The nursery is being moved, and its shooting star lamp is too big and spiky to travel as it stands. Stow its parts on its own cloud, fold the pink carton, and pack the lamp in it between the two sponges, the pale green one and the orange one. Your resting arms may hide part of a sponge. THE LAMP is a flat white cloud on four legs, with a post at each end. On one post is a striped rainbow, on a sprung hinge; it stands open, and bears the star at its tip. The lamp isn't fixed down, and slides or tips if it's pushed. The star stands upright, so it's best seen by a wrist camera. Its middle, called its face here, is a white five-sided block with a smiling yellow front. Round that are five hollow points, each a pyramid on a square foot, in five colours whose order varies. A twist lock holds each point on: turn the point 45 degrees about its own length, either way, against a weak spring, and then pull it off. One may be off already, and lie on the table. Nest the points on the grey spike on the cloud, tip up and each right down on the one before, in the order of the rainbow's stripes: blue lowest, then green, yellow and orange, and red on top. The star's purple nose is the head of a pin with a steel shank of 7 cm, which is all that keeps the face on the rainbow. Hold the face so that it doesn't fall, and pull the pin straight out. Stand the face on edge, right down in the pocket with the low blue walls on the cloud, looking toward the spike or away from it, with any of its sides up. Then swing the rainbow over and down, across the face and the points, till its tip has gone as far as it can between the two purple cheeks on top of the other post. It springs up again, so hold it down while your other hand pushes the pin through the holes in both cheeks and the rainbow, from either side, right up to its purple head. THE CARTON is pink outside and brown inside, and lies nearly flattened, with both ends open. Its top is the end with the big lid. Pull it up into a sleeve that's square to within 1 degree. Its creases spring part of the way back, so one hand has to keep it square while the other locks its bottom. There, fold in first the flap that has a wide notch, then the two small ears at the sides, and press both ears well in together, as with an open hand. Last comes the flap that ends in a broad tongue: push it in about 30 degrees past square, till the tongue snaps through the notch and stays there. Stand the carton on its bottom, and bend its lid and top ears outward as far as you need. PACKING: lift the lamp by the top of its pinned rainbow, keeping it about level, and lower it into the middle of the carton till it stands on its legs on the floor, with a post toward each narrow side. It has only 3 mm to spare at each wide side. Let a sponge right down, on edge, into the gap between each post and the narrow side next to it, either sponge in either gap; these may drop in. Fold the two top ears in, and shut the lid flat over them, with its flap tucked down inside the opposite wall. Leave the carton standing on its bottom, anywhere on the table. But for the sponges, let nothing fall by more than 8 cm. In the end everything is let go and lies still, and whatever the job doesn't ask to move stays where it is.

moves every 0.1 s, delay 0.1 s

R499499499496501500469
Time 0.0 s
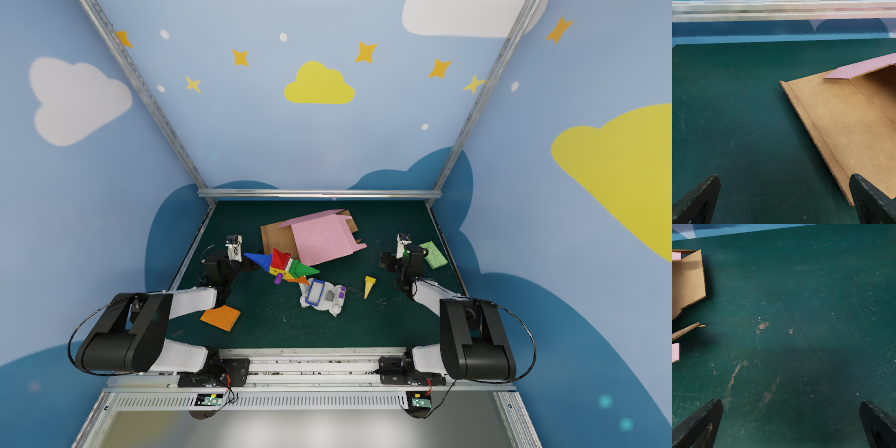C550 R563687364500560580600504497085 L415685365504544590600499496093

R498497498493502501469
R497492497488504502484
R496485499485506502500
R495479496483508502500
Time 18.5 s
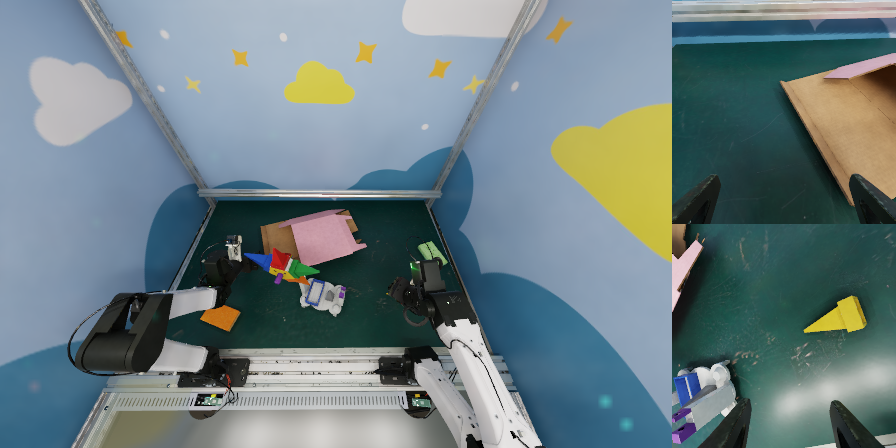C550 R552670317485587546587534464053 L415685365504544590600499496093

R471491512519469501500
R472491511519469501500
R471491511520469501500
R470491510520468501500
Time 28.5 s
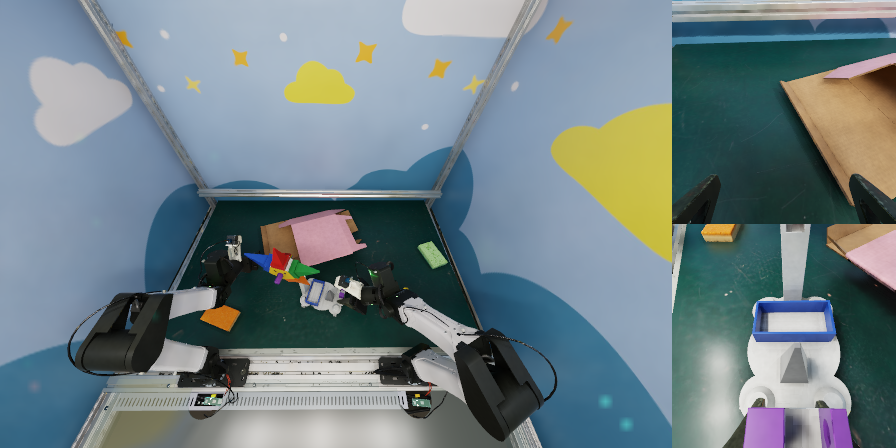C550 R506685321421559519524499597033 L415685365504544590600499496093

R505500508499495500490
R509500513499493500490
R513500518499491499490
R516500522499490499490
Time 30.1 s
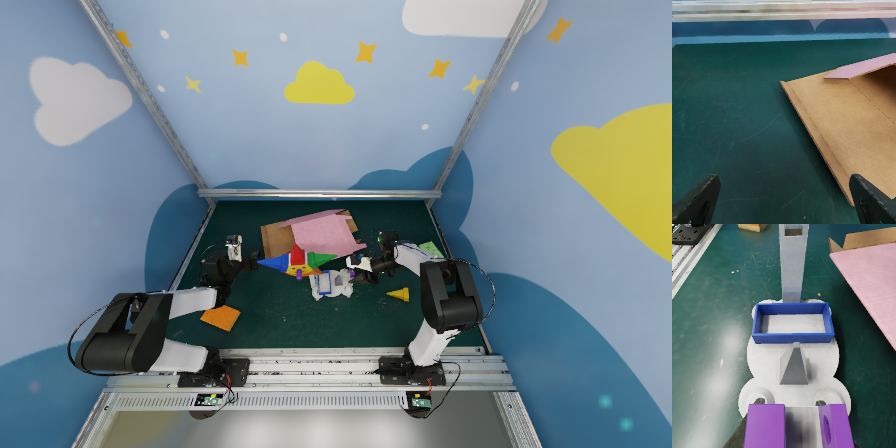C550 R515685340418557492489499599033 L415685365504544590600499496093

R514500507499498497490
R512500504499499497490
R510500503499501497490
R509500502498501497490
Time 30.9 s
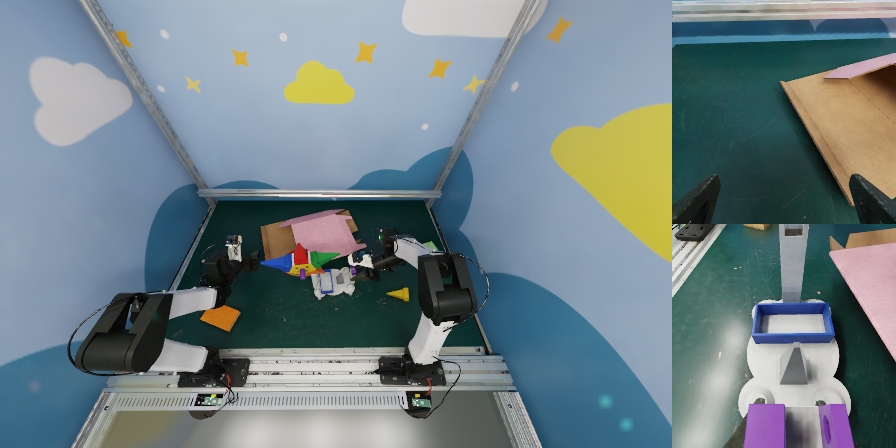C550 R516685341418557489486499599033 L415685365504544590600499496093

R509500502499502497490
R509500502499502497490
R509500502499502497490
R508500502499501497490
R506500501
R503500500
hold
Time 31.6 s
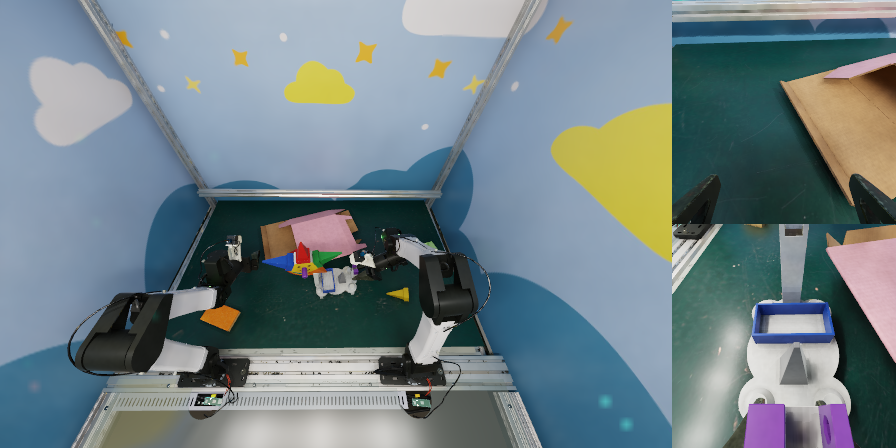C550 R518685342419557490487499599033 L415685365504544590600499496093

hold
hold
hold
hold
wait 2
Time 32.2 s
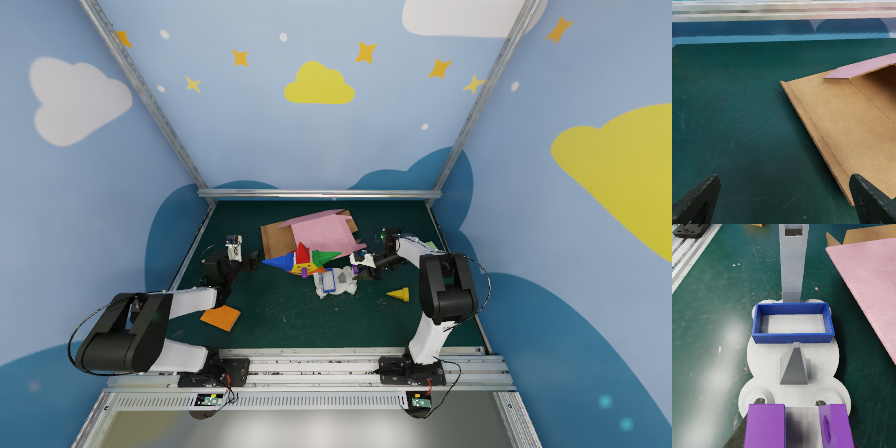C550 R518685342419558490487499599033 L415685365504544590600499496093

hold
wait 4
R501501499499501500524
R500501499499501500524
R500500499499501500520
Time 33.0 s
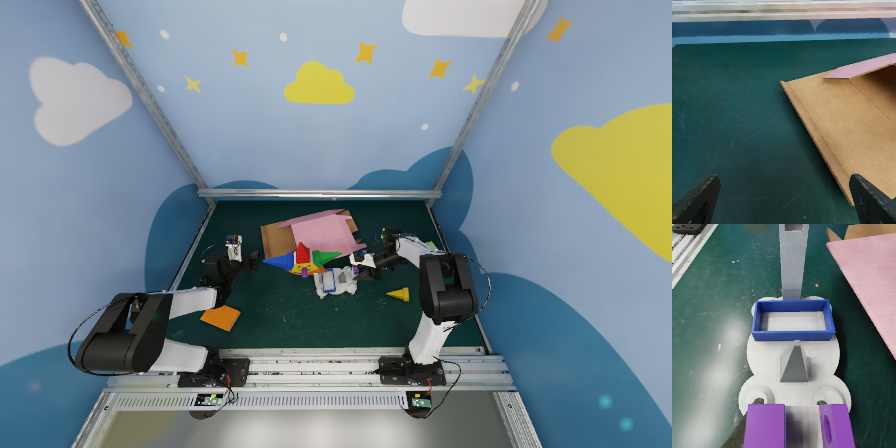C550 R520686342422562491489500599055 L415685365504544590600499496093

R495496498500499504500
R493494498500499506500
R492493498500499506500
R491492498501499507500
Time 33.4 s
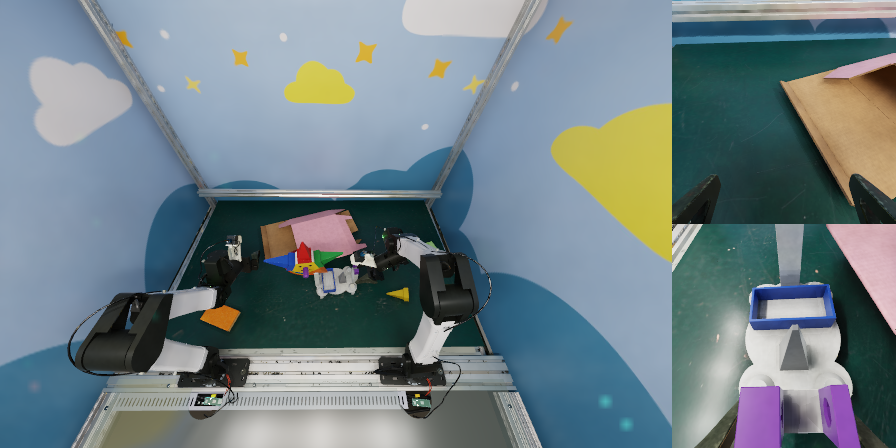C550 R521687342423563491489501599056 L415685365504544590600499496093

R491492498501499507500
R496486499501498507500
R502481500501498507500
R511470501501498507500
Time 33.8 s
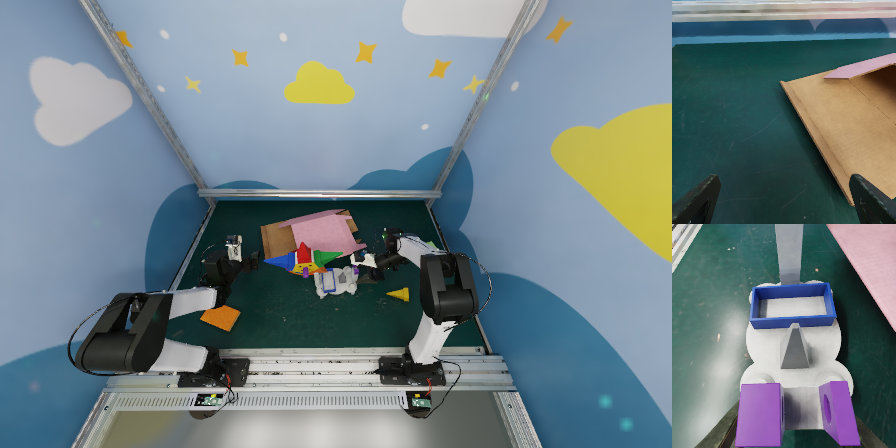C550 R522686343423563491490502599056 L415685365504544590600499496093

R517463499501498507500
R513455491501496506510
R507450483501495505510
R494440474501494504506
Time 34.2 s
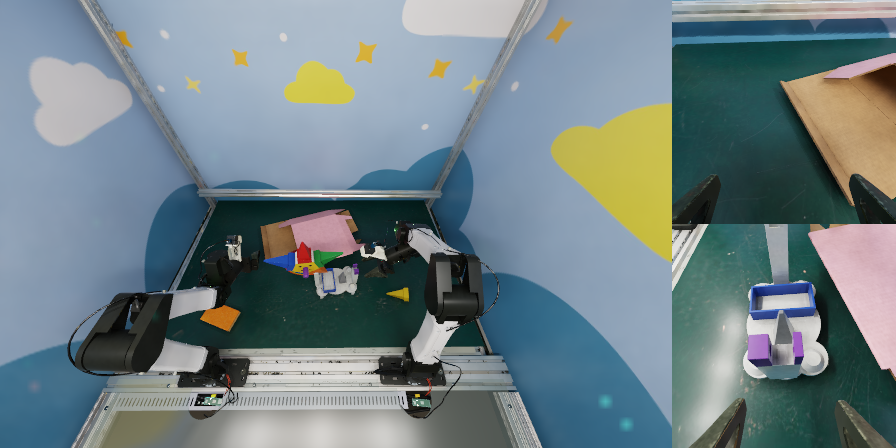C550 R530675344424565492491502600065 L415685365504544590600499496093

R485430470503495503500
R473425472504495504500
R464427474503496504500
R454434476500497505500
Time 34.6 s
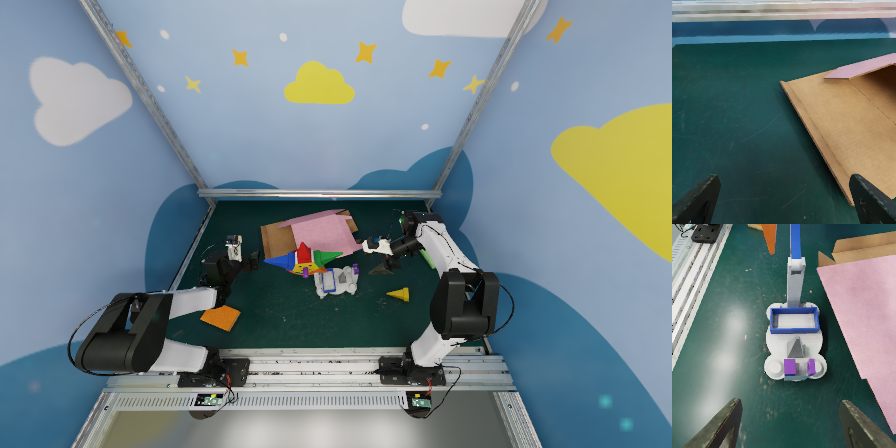C550 R525653339426567493486495599066 L415685365504544590600499496093

R451439478498499505500
R448441479497500506500
R447441481498501507500
R446441482498501508500
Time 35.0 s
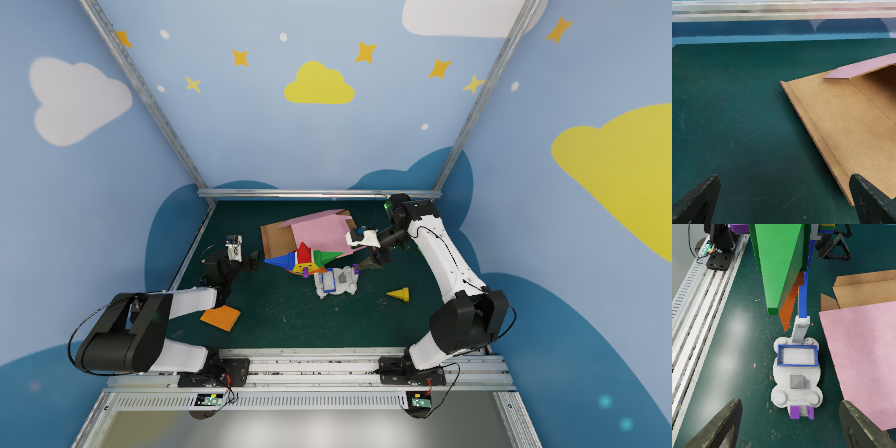C550 R512639335427568493484494599066 L415685365504544590600499496093

R446441483498501509500
R446441485499501510500
R446444487497501510500
R460464492496501508500
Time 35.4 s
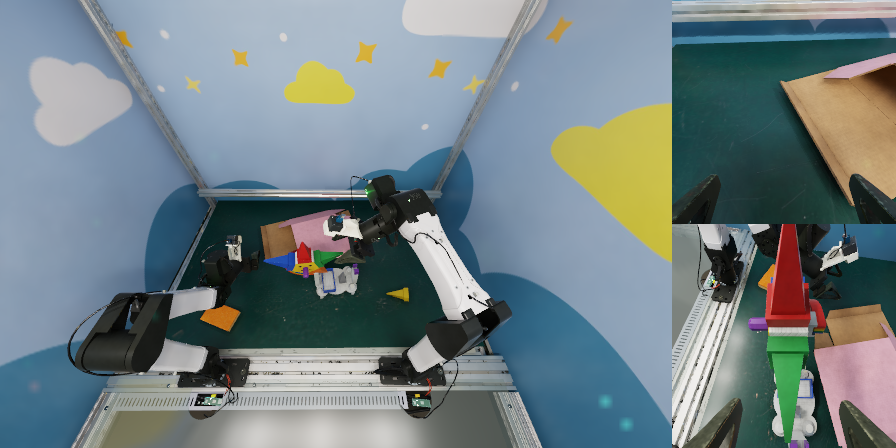C550 R497620330424565496486490599066 L415685365504544590600499496093

R475483496495500506500
R487495497495499505500
R490495498497498506500
R490493498499496507500
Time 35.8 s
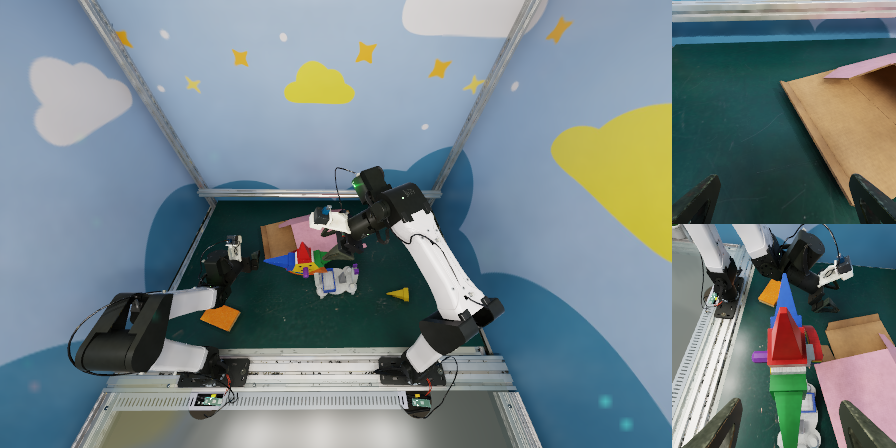C550 R493618330424565495490495599066 L415685365504544590600499496093

R490492497500496507500
R490492497501495507500
R489492497501495507500
R489492497501495507500
R489492497501495507500
R489492497501495507500
R489492497501495507500
R490492497501495507500
R491491497501496507500
